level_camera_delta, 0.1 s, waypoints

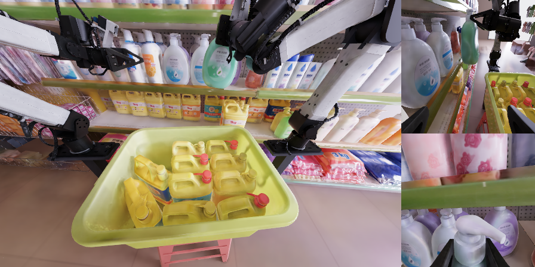R 92 -47 536, -9 -15 98, 99 11 11, 36. L -248 48 518, 99 7 10, 11 -2 -99, 94. Camera 495, 1 61 79, 100 -2 0

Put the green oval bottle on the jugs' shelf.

R439514493503494485464 L500499500501500500500
